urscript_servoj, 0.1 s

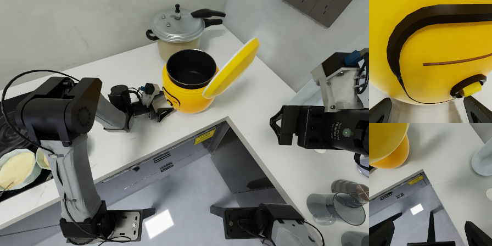R joints -3 53 74 -77 0 0, 202 -239 285, 55 -2 -83, -4 -100 -1, 92. L joints -2 133 53 58 61 19, 438 64 36, 41 -90 -18, -91 -42 1, 92. Camera 61 1 562, 46 -2 -89, -2 -100 1
servoj([-0.0544, 0.9258, 1.2909, -1.3506, -0.0074, -0.0031]) # right
rq_move(2) # right
servoj([-0.0395, 2.3200, 0.9233, 1.0194, 1.0725, 0.3302]) # left
rq_move(0) # left

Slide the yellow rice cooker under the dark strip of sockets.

rq_move(1) # right
servoj([-0.1045, 2.2947, 0.9358, 1.0605, 1.0236, 0.2791]) # left
